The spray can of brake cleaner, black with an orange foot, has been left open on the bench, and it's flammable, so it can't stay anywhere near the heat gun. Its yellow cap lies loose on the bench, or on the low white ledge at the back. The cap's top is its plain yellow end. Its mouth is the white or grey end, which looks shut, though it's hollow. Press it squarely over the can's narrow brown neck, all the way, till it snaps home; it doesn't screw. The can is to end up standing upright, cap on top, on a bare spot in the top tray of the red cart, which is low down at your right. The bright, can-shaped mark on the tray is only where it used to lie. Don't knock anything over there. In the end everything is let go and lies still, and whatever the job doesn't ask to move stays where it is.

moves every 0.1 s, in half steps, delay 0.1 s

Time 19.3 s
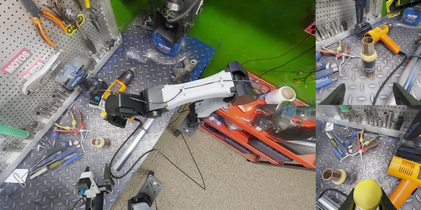C574 R447653285422563498511516598032 L440667240485535593599500516072

R470484406523462541490
R469496414521468535490
R466516424520470528490
R468532438518478519490
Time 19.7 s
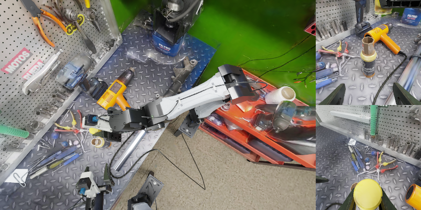C574 R440647271410541488491510599032 L440667240485535593599500516072

R468536448514480514490
R480534462511486507490
R487530475507490499490
R496520480504492499490
